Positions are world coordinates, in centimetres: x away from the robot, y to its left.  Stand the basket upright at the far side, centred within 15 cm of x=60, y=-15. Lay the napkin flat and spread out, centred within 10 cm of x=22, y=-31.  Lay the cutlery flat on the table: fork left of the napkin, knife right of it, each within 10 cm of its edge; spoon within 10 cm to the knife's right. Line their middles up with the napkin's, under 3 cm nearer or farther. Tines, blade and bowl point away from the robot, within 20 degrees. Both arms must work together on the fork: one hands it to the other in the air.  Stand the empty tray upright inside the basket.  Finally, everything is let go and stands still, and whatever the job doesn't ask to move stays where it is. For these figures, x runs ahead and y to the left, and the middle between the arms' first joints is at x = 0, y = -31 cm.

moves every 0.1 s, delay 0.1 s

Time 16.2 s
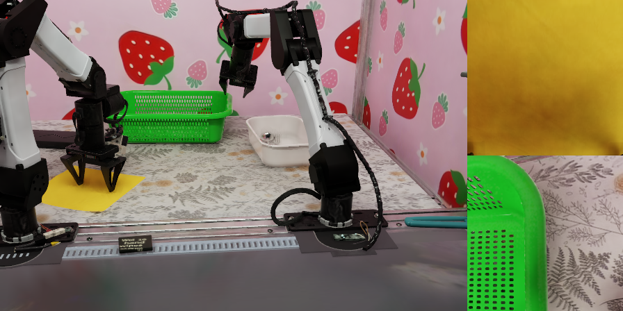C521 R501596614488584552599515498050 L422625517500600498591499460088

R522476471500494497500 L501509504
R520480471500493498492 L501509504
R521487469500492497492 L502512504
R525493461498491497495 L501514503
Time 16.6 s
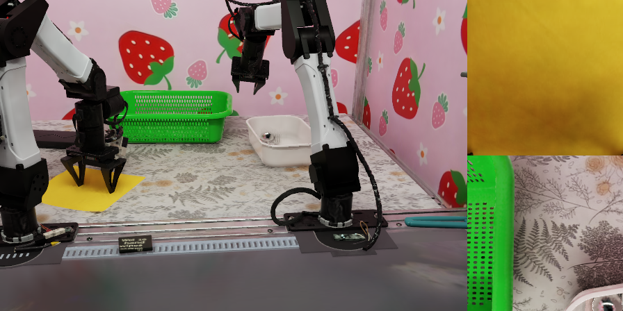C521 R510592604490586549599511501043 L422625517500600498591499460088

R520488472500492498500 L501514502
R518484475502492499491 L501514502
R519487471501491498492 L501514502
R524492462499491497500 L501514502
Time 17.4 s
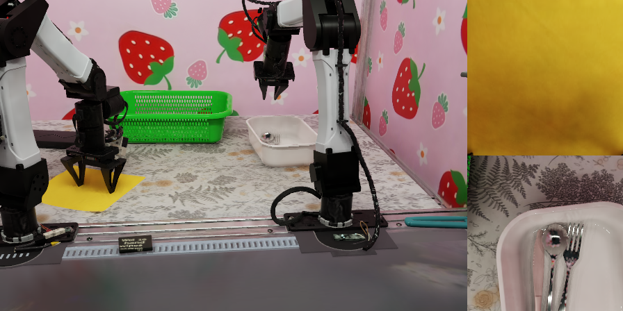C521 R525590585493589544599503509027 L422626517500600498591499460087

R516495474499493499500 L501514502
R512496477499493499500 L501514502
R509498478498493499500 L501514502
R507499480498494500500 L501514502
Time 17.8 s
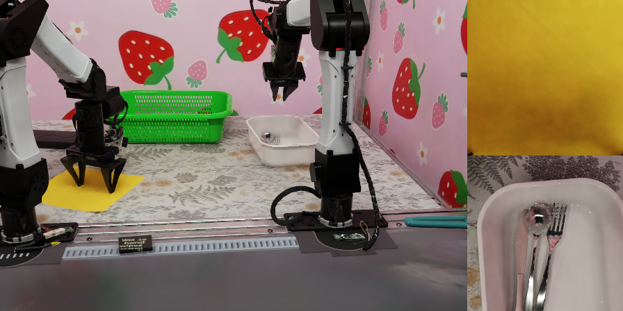C521 R531589579494590543599500513024 L422626517500600498591499460087

R506498482498494500500 L501514502
R506498483498495500500 L501514502
R505498484499495500500 L501514502
R505499483499496500500 L501514502
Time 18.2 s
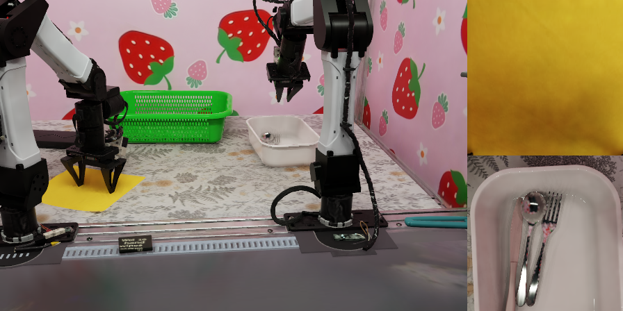C521 R533589576494590542599499515024 L422626517500600498591499460087

R505499483498496500500 L501514502
R504499486499496501500 L501514502
R502499488499496501500 L501514502
R500500489499496501500 L501514502
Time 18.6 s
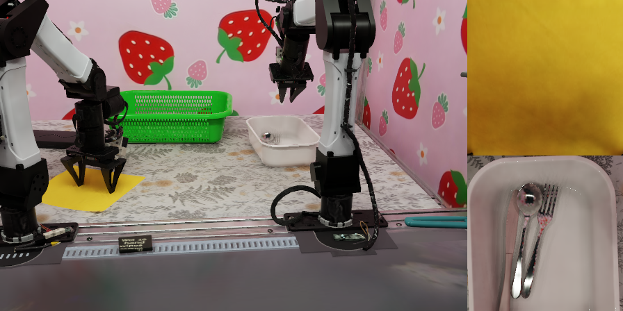C521 R535589574494591542599499516024 L422626517500600498591500460087

R499499491499497501500 L501514502
R499499491499497501500 L501514502
R499499491499497501500 L501514502
R499499492499497501500 L501514502
R499499492499497502500 L501514502
R499499492499497502500 L501514502
R499499492499497502500 L501514502
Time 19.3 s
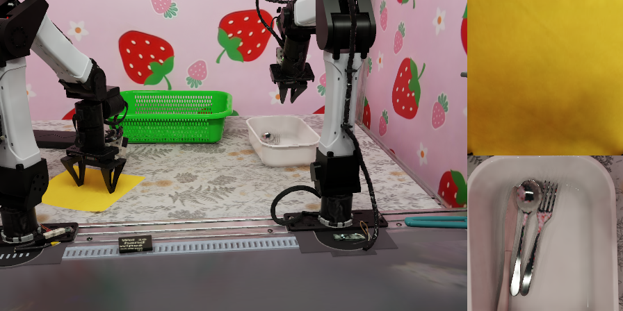C521 R535589574494591542599499517024 L422626517500600498591500460087

R499498492500497501500 L501514502
R499499492 L501514502
R499499493 L501514502
R499499494 L501514502
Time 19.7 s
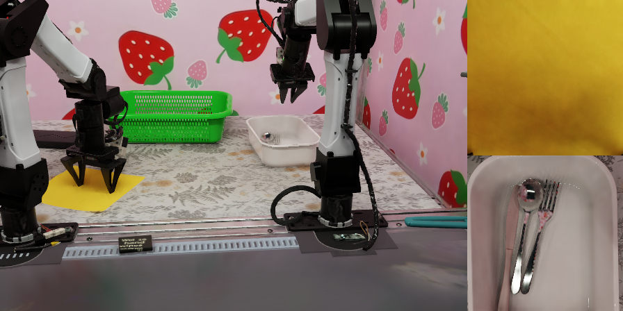C521 R535589573493591542598499518024 L422626517500600498591500460087

R499500494 L501514502
R499500494 L501514502
R499500495 L501514502
R499499495 L501514502
R499499495 L501514502
R499499495 L501514502
R499499495 L501514502
R499499495 L501514502
R499499496 L501514502
R499499498 L501514502
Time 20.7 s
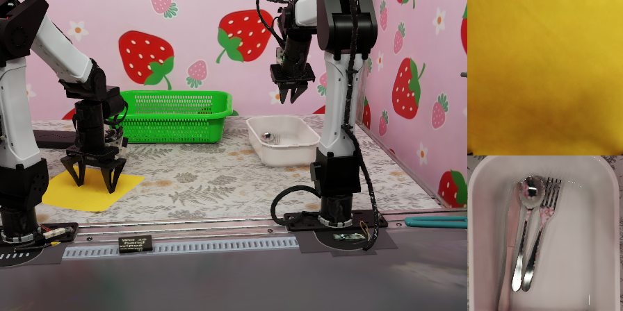C521 R535589572493591541598499519024 L422626517500600498591500460087

L501514502
L501514502
L501514502
R496511504497502500500 L512514503500496500500
R492522509495504500500 L522513503500493500500
R487534516494507500490 L532512505500489500500
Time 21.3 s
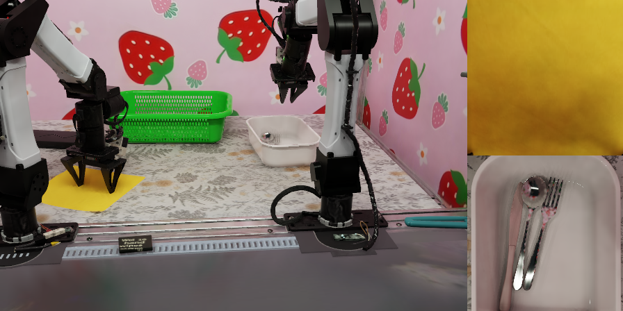C521 R534589572492591541598500519024 L422625518499600498592500460087

R484542522493509500490 L540512506500487499500
R481540525495510500495 L541512506500485499500
R482536528497511499500 L542511505500484499500
R483533530498511499500 L543511505500483499500
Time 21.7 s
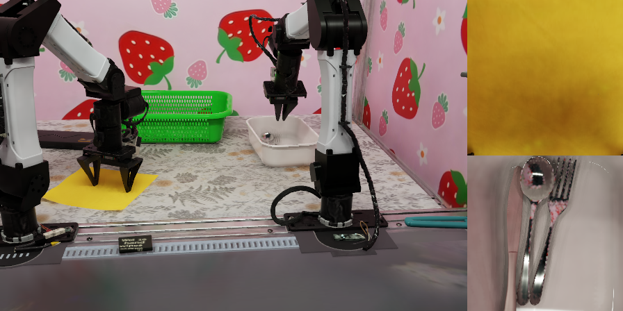C521 R530602575495595531599501513014 L432625519498600498594501467087

R484533529499511499500 L542510505500483498500
R488533522500509499500 L545510505500482498500
R491531516501507499500 L548509505500481498500
R494524513502505499500 L542509504500483499500
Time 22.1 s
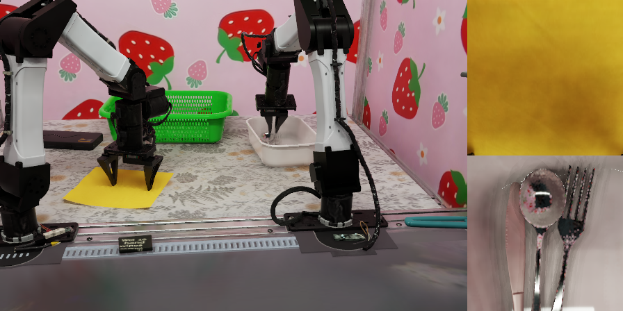C521 R526613581497596527600501506014 L444625520498600499598502478087

R495517509501504499500 L543509503500482499500
R497514505500503498500 L544508503499482499500
R497511503 L536508502499485499500
R497510502 L532508501499486500500
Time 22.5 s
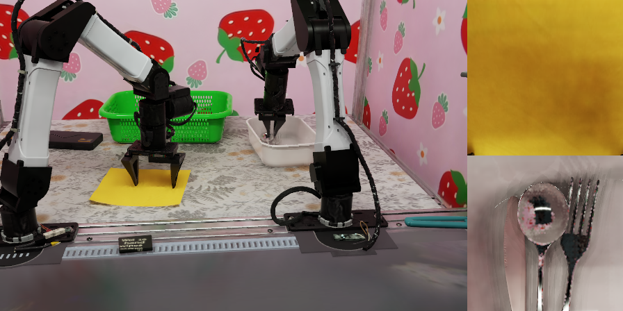C521 R526615583497596529600502503014 L457625522499600500600501491087

R497510502 L528507499498486500500
R497510502 L523507500498489500500
R497510502 L515508499498493500500
R497510502 L506508497498495500500
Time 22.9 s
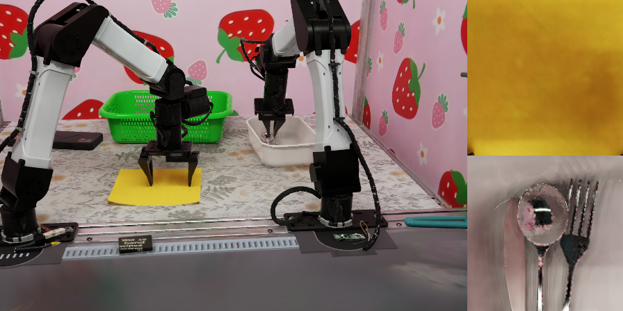C521 R526615583498596529600502503014 L465625523500600501600500502087

R497510502 L505508497498496501500
R497510502 L504495498498497501500
R497510502 L504482498
R498508501 L494472499499498498493
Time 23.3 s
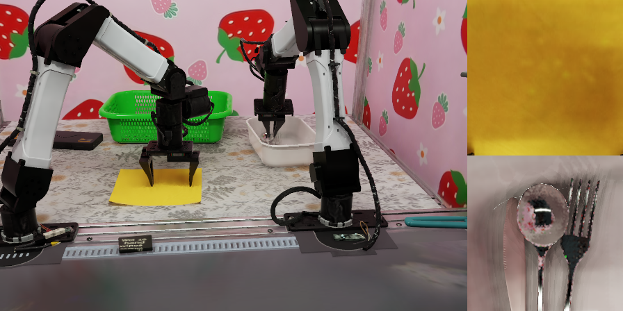C521 R526616583498596528600501503014 L465625523499600500600501504087

R499504502 L485465501501498495493
L477461501502498493500
L470463503503497491490
L466470503503498491490
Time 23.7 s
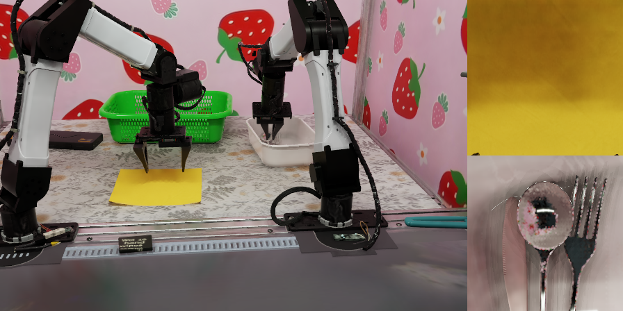C521 R525618583500596528600500502014 L460615524503600503600497506078

L465476501503499490495
L478483501502501492500
L480482502502501491491
L479480504503502490491
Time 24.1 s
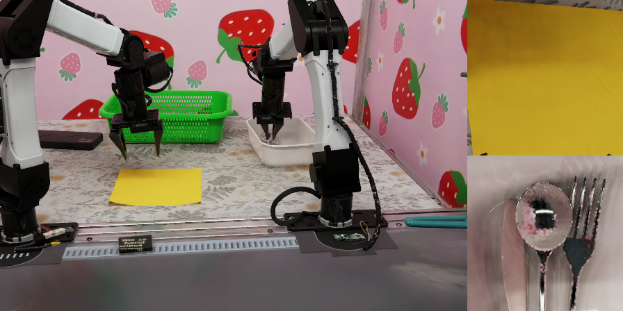C521 R525618583500596528600500502014 L448607525510599508599489510068

L472477503503501489494
L480480504503501491500
L483481502503502491491
L484484501502503491491
